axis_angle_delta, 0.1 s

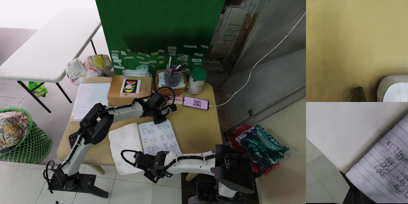R 76 -34 19, 11 13 -98, 88 -48 4, 0. L 378 -83 14, 22 -51 -83, -96 -28 -8, 0. Camera -98 -39 877, 56 3 -83, 7 -100 1

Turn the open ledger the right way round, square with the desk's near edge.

right position: 1.7 2.4 0.0; rotation: 0.46 -0.83 -0.31 3.2
left position: 0.6 -2.1 0.8; rotation: -0.84 -0.13 -0.52 5.8
